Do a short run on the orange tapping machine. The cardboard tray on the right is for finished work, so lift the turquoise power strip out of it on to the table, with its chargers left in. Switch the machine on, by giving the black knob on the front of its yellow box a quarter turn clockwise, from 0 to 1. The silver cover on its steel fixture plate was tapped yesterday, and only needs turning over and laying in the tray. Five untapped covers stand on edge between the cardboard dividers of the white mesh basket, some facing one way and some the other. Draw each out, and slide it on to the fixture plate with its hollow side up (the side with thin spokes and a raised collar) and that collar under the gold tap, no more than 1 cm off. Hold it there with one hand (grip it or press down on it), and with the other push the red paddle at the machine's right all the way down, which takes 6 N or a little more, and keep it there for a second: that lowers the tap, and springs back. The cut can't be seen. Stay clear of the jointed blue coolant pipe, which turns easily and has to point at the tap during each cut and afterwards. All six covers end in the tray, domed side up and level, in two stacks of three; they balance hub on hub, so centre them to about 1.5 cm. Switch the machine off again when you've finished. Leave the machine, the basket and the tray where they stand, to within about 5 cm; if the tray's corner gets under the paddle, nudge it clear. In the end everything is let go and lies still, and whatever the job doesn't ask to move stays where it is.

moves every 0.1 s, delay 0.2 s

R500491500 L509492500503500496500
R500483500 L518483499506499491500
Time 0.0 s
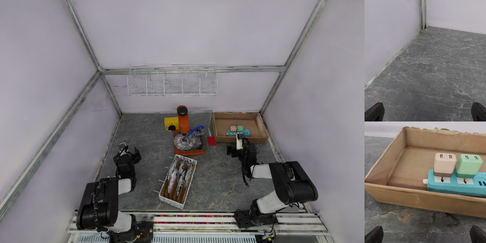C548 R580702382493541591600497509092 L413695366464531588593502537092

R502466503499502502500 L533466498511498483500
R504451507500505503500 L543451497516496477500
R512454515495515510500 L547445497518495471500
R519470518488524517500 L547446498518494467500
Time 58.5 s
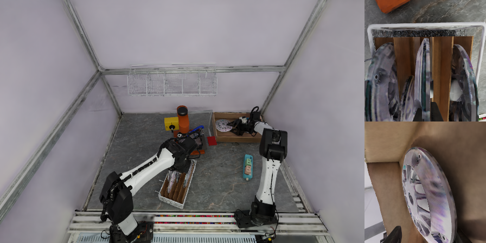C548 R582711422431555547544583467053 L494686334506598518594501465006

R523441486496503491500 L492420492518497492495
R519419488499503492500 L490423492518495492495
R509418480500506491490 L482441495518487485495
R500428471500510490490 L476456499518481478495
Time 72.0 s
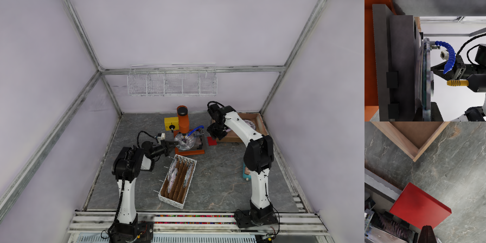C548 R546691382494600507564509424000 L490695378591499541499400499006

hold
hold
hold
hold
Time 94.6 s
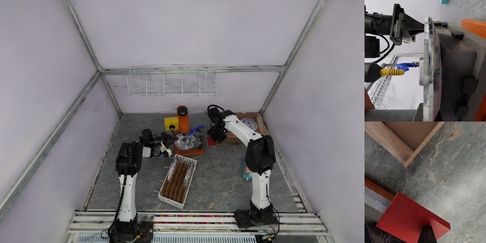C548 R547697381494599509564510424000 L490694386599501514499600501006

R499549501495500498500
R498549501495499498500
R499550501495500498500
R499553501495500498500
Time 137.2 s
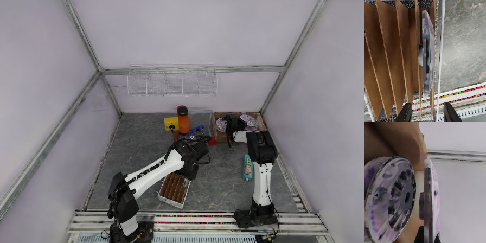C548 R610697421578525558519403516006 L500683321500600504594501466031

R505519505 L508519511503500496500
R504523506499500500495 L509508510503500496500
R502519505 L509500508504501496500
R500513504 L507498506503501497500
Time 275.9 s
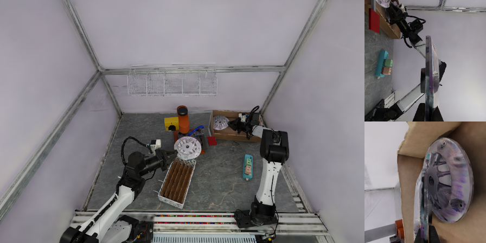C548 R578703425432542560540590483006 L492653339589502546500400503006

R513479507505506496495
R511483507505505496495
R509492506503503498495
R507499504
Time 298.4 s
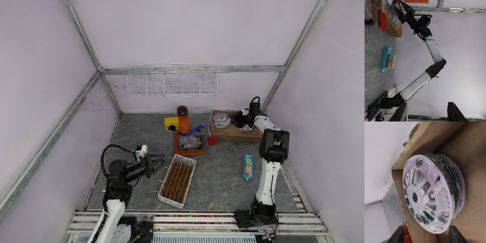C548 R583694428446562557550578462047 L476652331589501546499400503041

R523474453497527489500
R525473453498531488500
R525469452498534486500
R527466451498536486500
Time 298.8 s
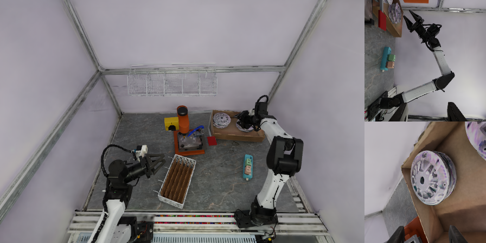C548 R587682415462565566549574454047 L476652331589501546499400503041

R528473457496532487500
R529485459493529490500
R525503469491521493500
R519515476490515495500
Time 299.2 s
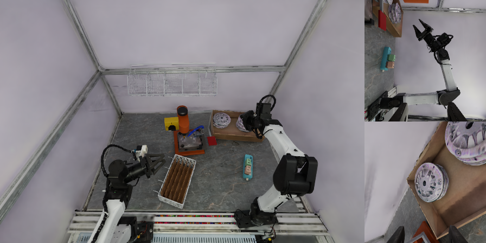C548 R590665403491564577542572445047 L476652331589501546499400503041

R514518481491510496500
R510516483492507497500
R508514484493506497500
R507513485494505498500
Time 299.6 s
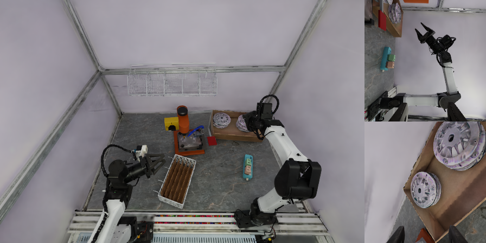C548 R593666400498566575539570439047 L476652331589501546499400503041

R506509487495504498500
R504503492498502499500
R502498496
R501499498
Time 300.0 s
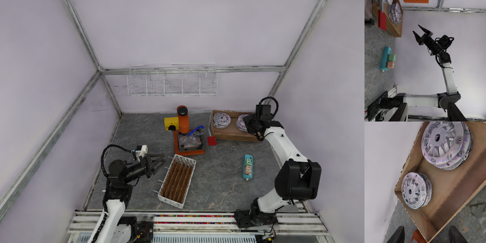C548 R594669397502570571537565434047 L476652331589501546499400503041

hold
hold
hold
hold
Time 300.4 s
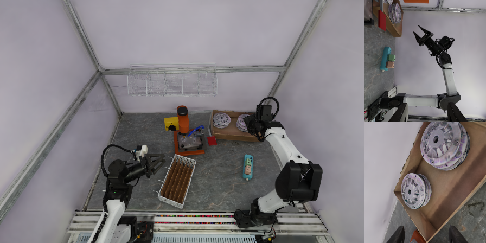C548 R595669396503570571537565434047 L476652331589501546499400503041

hold
hold
hold
hold
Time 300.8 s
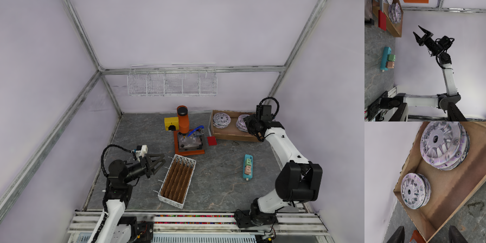C548 R595669396503570571537565434047 L476652331589501546499400503041

hold
hold
hold
hold
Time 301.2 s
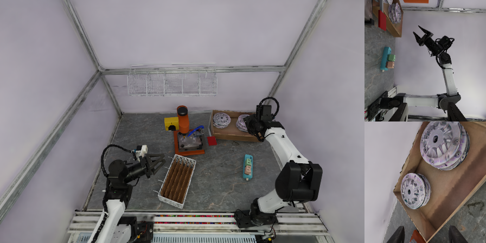C548 R595669396503570571537565434047 L476652331589501546499400503041

hold
hold
hold
hold
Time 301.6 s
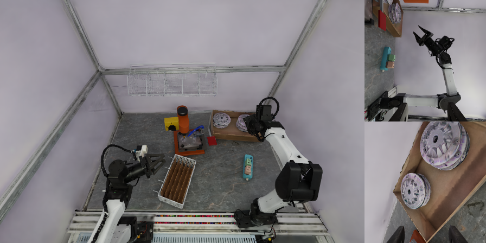C548 R595669396503570571537565434047 L476652331589501546499400503041

done
